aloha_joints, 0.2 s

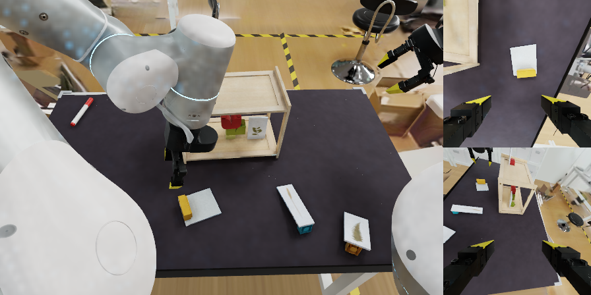R joints -116 83 -32 92 -17 33 -34, 767 -431 267, 18 57 -80, 98 -2 21, 86. L joints 150 61 3 127 65 39 -67, 549 139 151, -8 28 -96, -97 -24 1, 86. Camera 136 27 740, 64 -1 -77, -2 -100 0
[2.611, 1.062, 0.045, 2.224, 1.138, 0.674, -1.173, 0.99, -2.031, 1.440, -0.561, 1.613, -0.290, 0.575, -0.596, 0.99]

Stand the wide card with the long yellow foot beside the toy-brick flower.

[2.675, 0.856, -0.012, 2.183, 1.202, 0.687, -1.444, 1.00, -2.037, 1.452, -0.555, 1.619, -0.290, 0.579, -0.596, 1.00]
